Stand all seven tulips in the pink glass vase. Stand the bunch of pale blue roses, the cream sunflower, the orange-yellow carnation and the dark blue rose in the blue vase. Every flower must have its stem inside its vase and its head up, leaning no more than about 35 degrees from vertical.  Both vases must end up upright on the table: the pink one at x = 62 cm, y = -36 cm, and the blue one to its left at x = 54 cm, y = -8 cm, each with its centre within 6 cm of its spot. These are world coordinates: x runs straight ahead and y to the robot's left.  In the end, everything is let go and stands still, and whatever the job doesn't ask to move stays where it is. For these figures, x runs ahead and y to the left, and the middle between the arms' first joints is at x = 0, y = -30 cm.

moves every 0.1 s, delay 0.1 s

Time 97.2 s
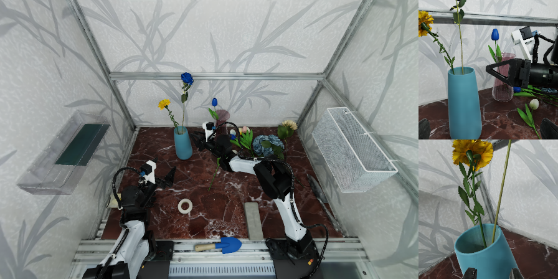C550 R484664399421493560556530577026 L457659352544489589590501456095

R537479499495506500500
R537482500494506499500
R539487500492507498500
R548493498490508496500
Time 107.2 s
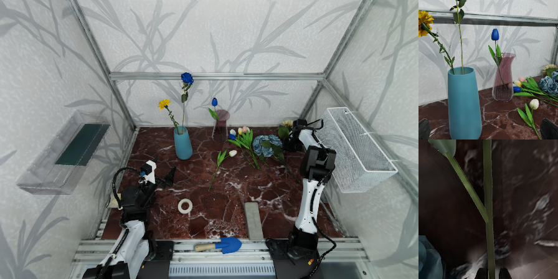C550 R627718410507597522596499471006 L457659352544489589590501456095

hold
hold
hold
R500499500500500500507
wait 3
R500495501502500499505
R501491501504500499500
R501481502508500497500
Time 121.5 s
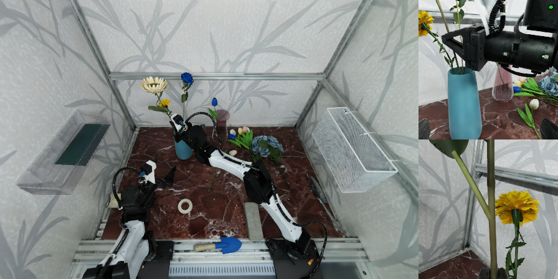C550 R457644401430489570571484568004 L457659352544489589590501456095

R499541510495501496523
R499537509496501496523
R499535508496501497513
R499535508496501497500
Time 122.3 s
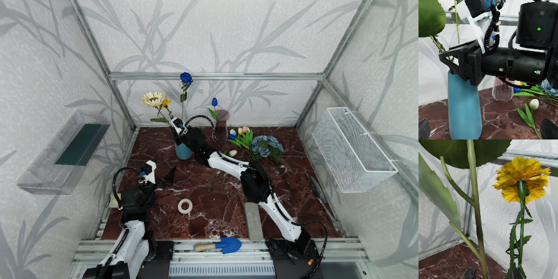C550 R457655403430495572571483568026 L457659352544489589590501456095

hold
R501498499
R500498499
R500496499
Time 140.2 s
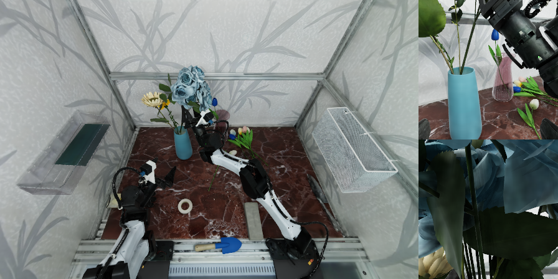C550 R479618402461429558569519570048 L457659352544489589590501456095

R480543510492499489490
R483540507493498491490
R486534504495498492490
R489528502496498494490
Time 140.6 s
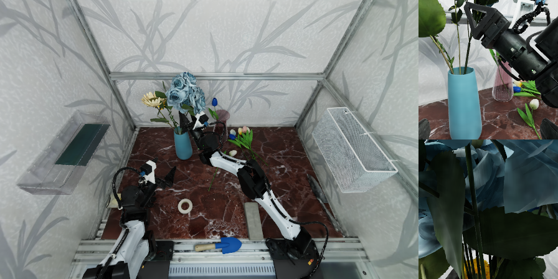C550 R475629406454438564571518568048 L457659352544489589590501456095

R490524501496498495490
R491523500496497496490
R491524500496497496490
R491523500497497496490
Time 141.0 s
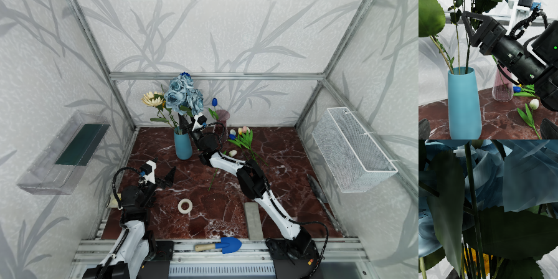C550 R473632407453441565572516567048 L457659352544489589590501456095

R491523499497497497490
R492521499497497497490
R494516499498497498490
R496510498
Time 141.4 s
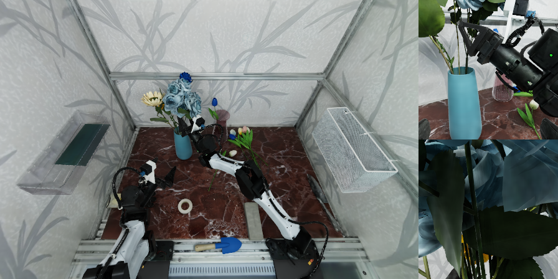C550 R471638407450444567572516567048 L457659352544489589590501456095

R497508497
R498506497
R498505497
R498505497
R498505497
R499505497
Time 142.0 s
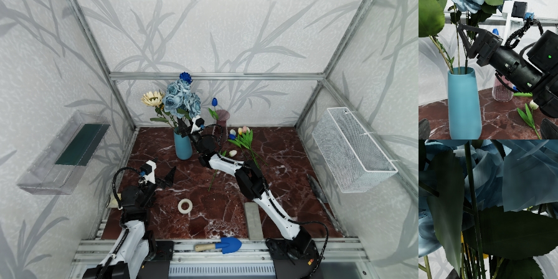C550 R471639407450445567572516568048 L457659352544489589590501456095

R499504497
R501500498
R502496498
R502495498
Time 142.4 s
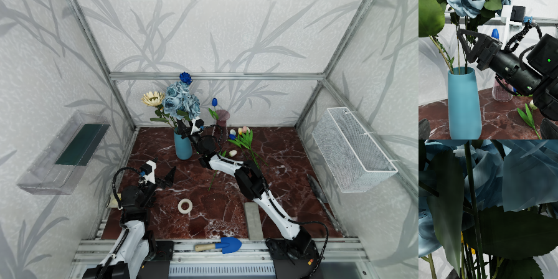C550 R470641407448446566571516569048 L457659352544489589590501456095

R501497499
R501498500
hold
R500503500499499499509
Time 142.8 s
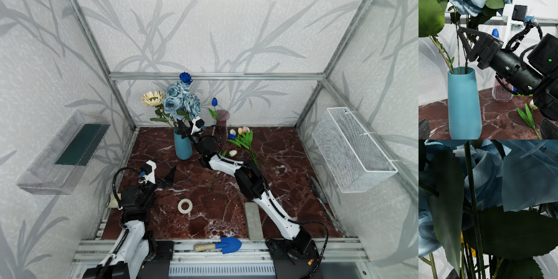C550 R470640407448445566571516569048 L457659352544489589590501456095

R499507501498498498500
R497515501496494496500
R497516501495492495500
R498513502496493496500
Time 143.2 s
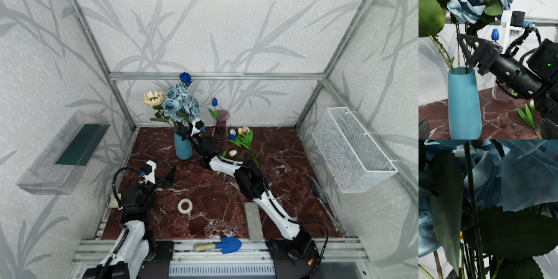C550 R469645406445449565569516571048 L457659352544489589590501456095

R499506503497493496500
R500500502498494497500
R502502504497495497500
R504503506497496497500
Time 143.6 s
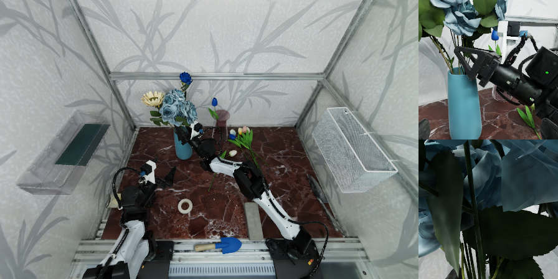C550 R466652404436454562563516576048 L457659352544489589590501456095

R505499507497497498500
R506494506498498499500
R505496505498498499500
R504497505498497498500
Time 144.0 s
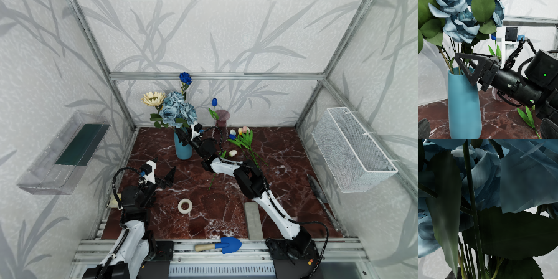C550 R466654405434457561560517578048 L457659352544489589590501456095

R504497505498498498500
R504496505498498498520
R504496505498499498520
R504494505498500499512
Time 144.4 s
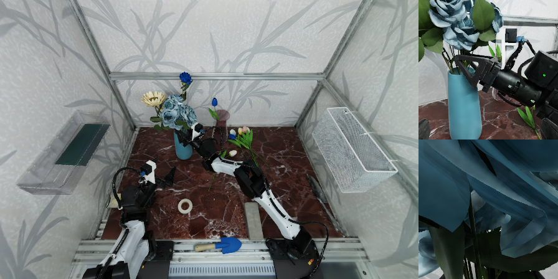C550 R466656405431458559558517579062 L457659352544489589590501456095

R505490505
R506489505
R505488504
R505487503
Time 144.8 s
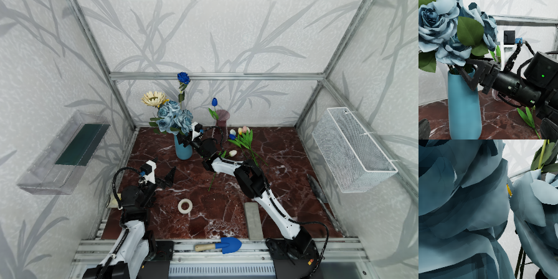C550 R466657405431460560558517579068 L457659352544489589590501456095

R504488501
R503490500
R502492499
R501494499
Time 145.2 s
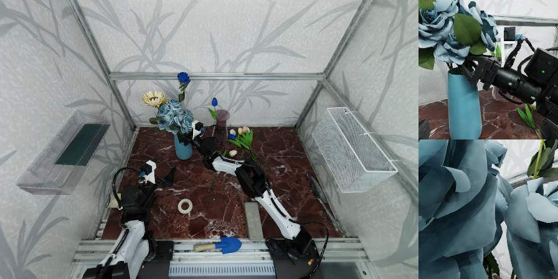C550 R467655406431460560559518579068 L457659352544489589590501456095

R501496500
R501497500
R500497499
R500497499
R500497499
R500497499
R500497499
R500497499
R500497499
R500497499
R500497499
R504497496
R509497492
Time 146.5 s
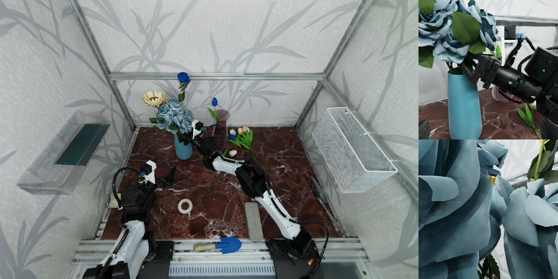C550 R467655406431460560559518579068 L457659352544489589590501456095

R519497483
R527496476
R534495473501500500500
R538494474
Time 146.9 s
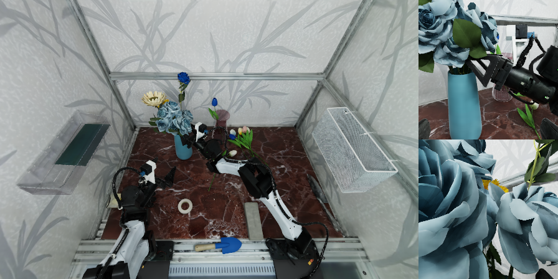C550 R473654400431462561559518579068 L457659352544489589590501456095

R527499484
R527512495496502497500
R530524502490503493500
R535533509485505489500
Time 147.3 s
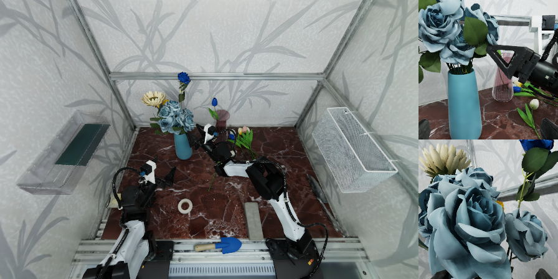C550 R483650395432460562560517578068 L457659352544489589590501456095

R537533517483506488500
R528535518483505489500
R525545519480505487495
R525553519478505485495
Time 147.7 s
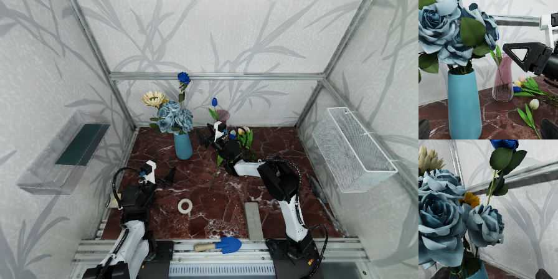C550 R496651399434471570567521572067 L457659352544489589590501456095

R522553517479504486500
R527551518478505486492
R530551518478505485492
R526549514479504486500
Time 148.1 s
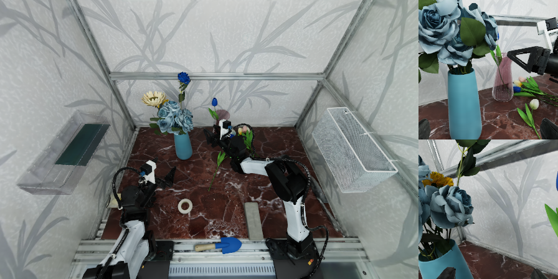C550 R505658404437488577573523564058 L457659352544489589590501456095

R528551514478504486492
R530554513477504485492
R526552511478504486500
R529549512479504486492
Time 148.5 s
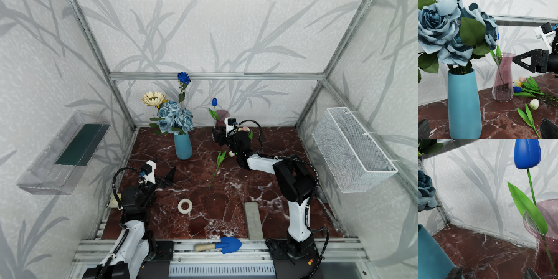C550 R515665409442506581580525555049 L457659352544489589590501456095

R530546513479504486492
R527538512482504487500
R529536513482504487492
R531538513481504486492
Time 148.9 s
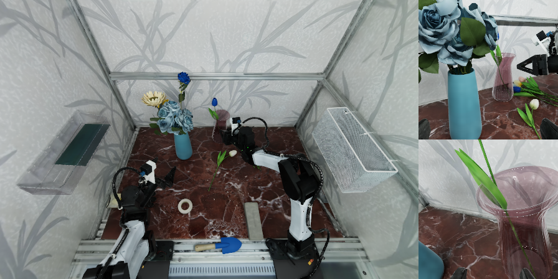C550 R526674415450527582586525545038 L457659352544489589590501456095

R528537511482504487495
R531541511480504486494
R533550510478505485494
R530552509478504486500
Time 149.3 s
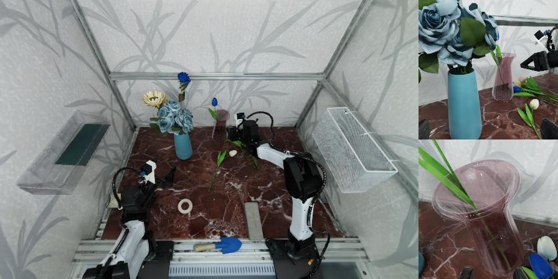C550 R534674419456538581590522538030 L457659352544489589590501456095

R533561509476505485500
R536569509473505484500
R533568506475505485500
R536566505475505485500
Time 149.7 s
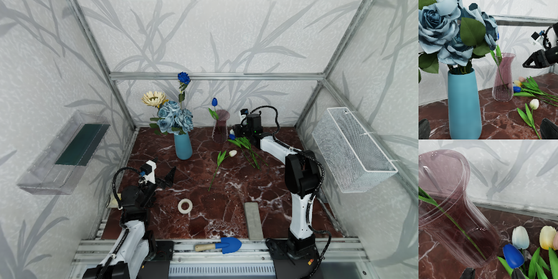C550 R543679425465552578594518530029 L457659352544489589590501456095

R536565504474506485500
R533560504476505486500
R532559501477505487500
R529559496477504488500
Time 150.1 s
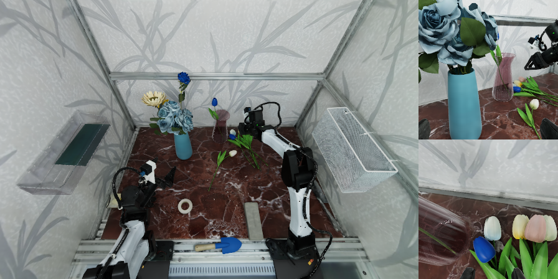C550 R552685430475565572597513522029 L457659352544489589590501456095

R524556495479503489500
R521553494481502490500
R518550492482502491500
R515547492484501493500
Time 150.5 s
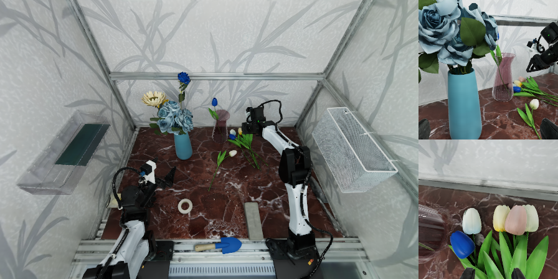C550 R559690432483574565598508517029 L457659352544489589590501456095

R514545492485501493500
R513545493486501494500
R513544494486501494500
R514545494486501494500
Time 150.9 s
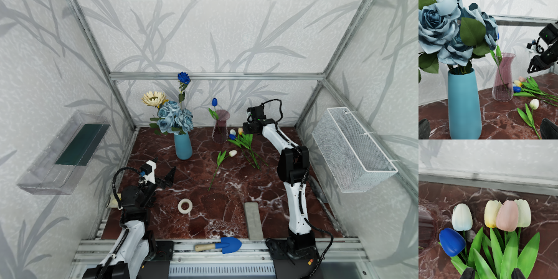C550 R561691433486577562599506515029 L457659352544489589590501456095

R512544493487501494500
R510542491488500495500
R507540491488500495500
R506539492489500496500
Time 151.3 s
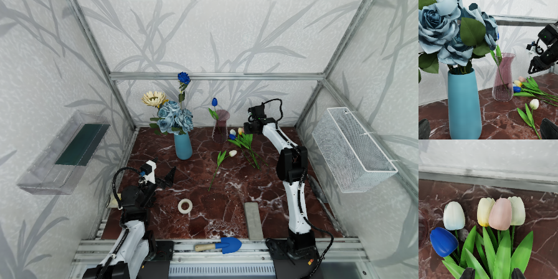C550 R563693433488579560599505514029 L457659352544489589590501456095

R505538493490500496500
R505539491490500496500
R505535492491500497500
R504524494494500498500
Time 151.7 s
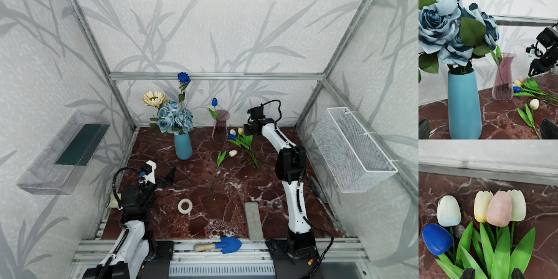C550 R564698432490582556599503513029 L457659352544489589590501456095

R502510497497500499500
hold
hold
R499498501
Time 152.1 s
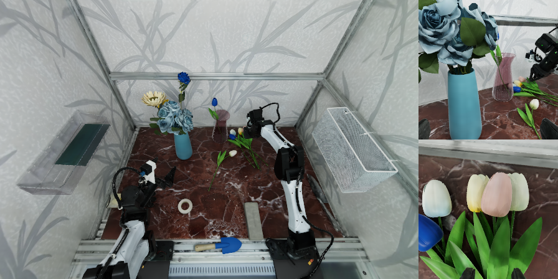C550 R565703431491585552599502513029 L457659352544489589590501456095

R499498501
R499498501
R499498501
R499498501
R499498501
R499498501
R499498501
R499500503
R499503505
R498509509
R498517511501500499500
R498523511
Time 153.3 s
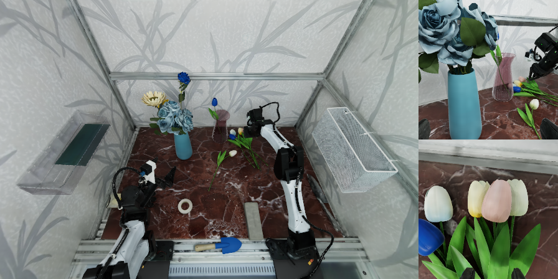C550 R564702433491584553599502513029 L457659352544489589590501456095

R499523509
R499518510
R499509507
R499506507
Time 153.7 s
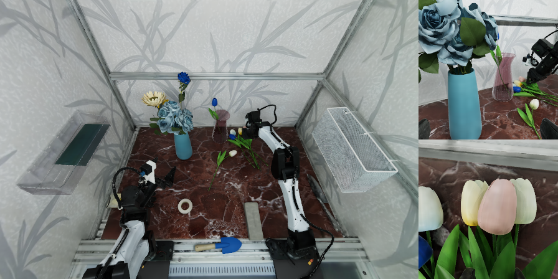C550 R564709435492585552599502513029 L457659352544489589590501456095

R499507506
R499510506
R499513504
R499514504
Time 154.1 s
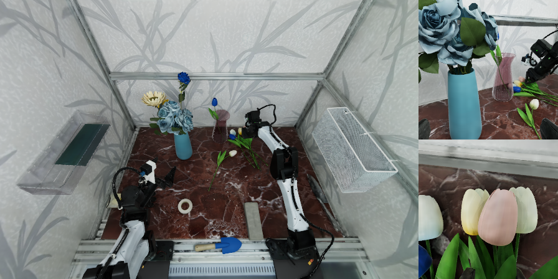C550 R564709437491584554599502513029 L457659352544489589590501456095

R499512504
R500509501499500500495
R500507499499500500495
R500507498498500499494
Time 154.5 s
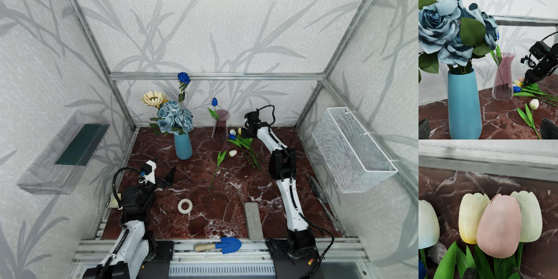C550 R563711439491583554599502513025 L457659352544489589590501456095

R500507498498500499494
R501507498498500499494
R501507497498500500494
R500506497498499500494
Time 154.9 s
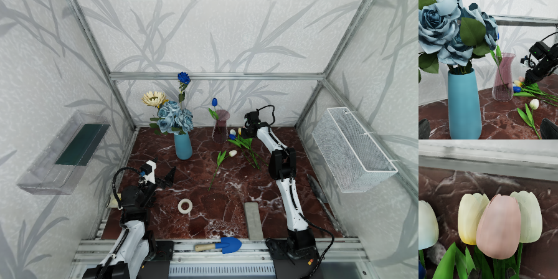C550 R563712439492584554599501513017 L457659352544489589590501456095

R500504498499499500494
R500504498499500500495
R500504498499500500495
R500504498499500500495
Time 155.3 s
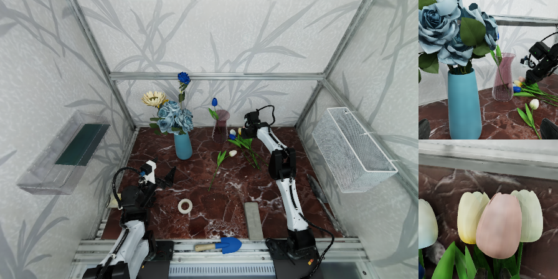C550 R563712439492584554599501513007 L457659352544489589590501456095

R500504498499500500495
R500503499
hold
hold
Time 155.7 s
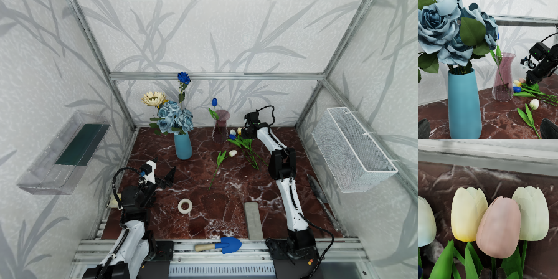C550 R564713438492584553599501513002 L457659352544489589590501456095

hold
R500500500500500500507
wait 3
R500495499
R500489499501500500500
R499473497504499501500
R497457496508499503500
R493431496515499505500
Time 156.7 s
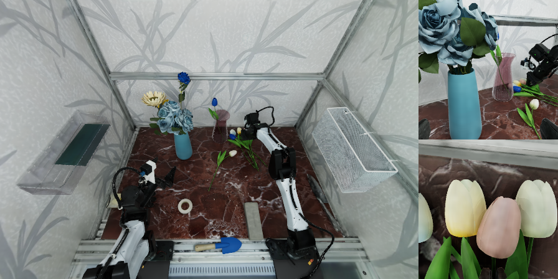C550 R564715436492585551599501513002 L457659352544489589590501456095

R493428503516499505500
R489411509522499507500
R490426513520499506500
R488423506521498508500
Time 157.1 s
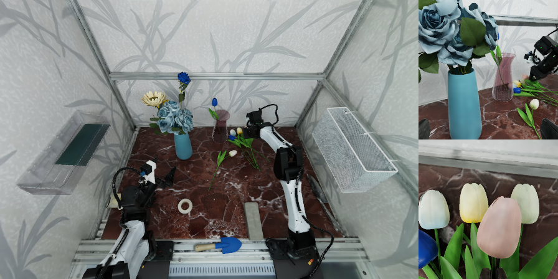C550 R564703434490581557599502514003 L457659352544489589590501456095

R484414504524498509500
R485425503521498508500
R481410505525498510500
R483425507521498508500
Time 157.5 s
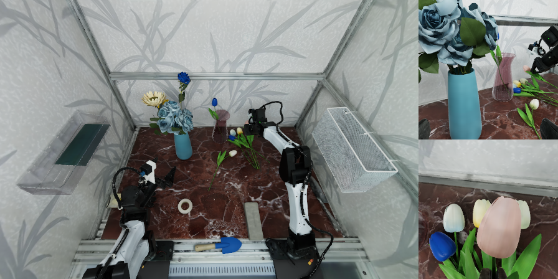C550 R563691433486573567599505515002 L457659352544489589590501456095

R481420501523498509500
R480410499526498511500
R482422498522498509500
R481408499525498511500
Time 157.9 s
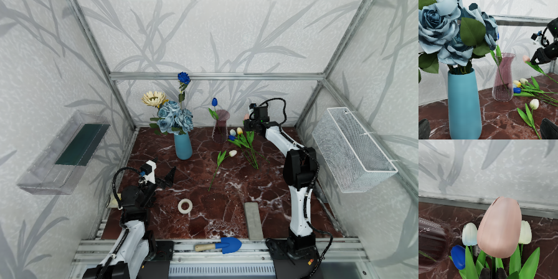C550 R560678433482562576598508517002 L457659352544489589590501456095

R485423501521498509500
R484418496523498510500
R481409494526498511500
R483420493522498509500
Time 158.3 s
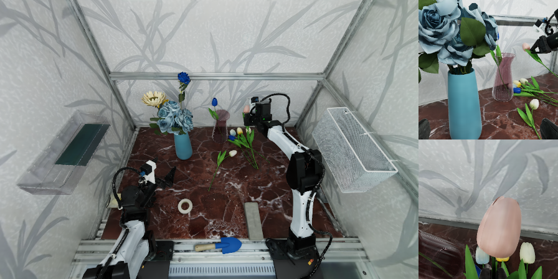C550 R557664434478550584598511519002 L457659352544489589590501456095

R481408492526498510500
R487424493521498509500
R486417491524499510500
R484408489527499511500
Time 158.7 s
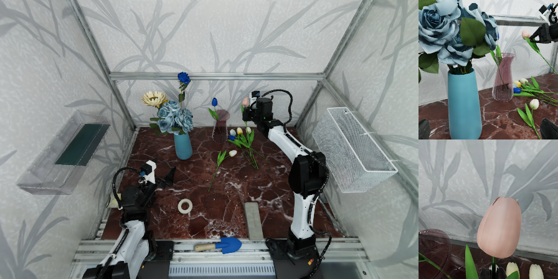C550 R553650433474535590597513522002 L457659352544489589590501456095

R485420489523499510500
R484410487526498511500
R491424488522499509500
R490416487525500510500
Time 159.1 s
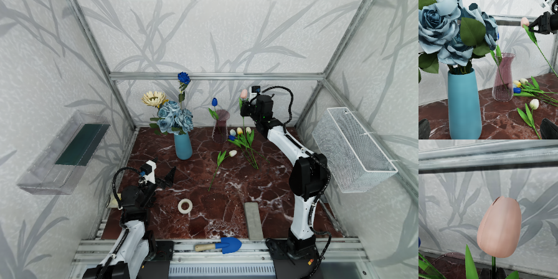C550 R548638433470520593595516527002 L457659352544489589590501456095

R493425487521500509500
R489413484526500510500
R493421484523500509500
R497426485520500508500
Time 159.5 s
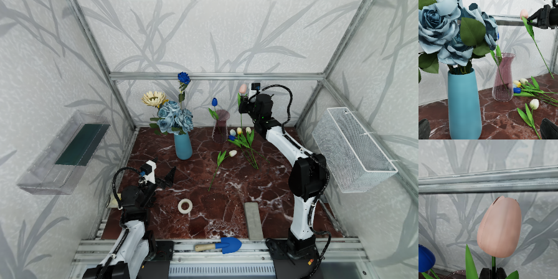C550 R544631433469509595594517529002 L457659352544489589590501456095

R494419484523500510500
R496425484521500509500
R491416482526500511500
R493429483522500510500
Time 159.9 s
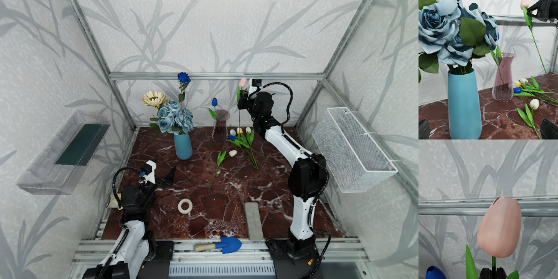C550 R543621433469497595593517531002 L457659352544489589590501456095

R490427484525500511500
R488427485528500512500
R485431486531499513500
R482441487532499513500
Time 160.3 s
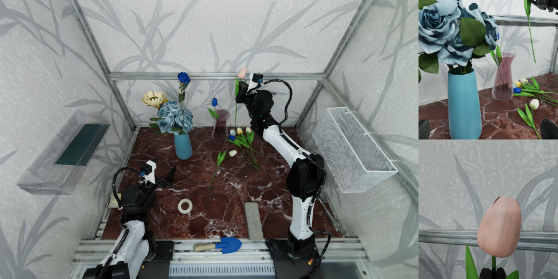C550 R539608431469477592592517535002 L457659352544489589590501456095

R485453488528499512500
R490460487524500510500
R494461485522501509500
R497460483521501509500
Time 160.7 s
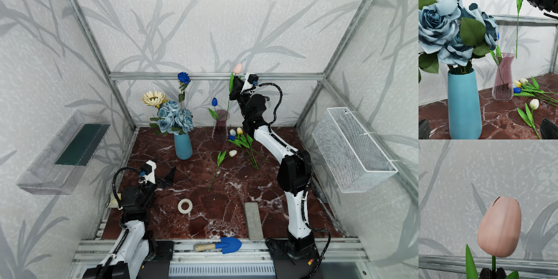C550 R533603432470458585590517540002 L457659352544489589590501456095

R496462483520500508500
R496466483518500508500
R498469484515500506500
R500472485511500505500
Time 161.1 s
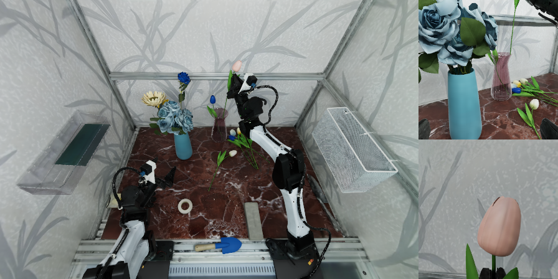C550 R531600432472446580589516542003 L457659352544489589590501456095

R501473485509501504500
R501475486508501504500
R501478488506500503500
R500480489506500503500
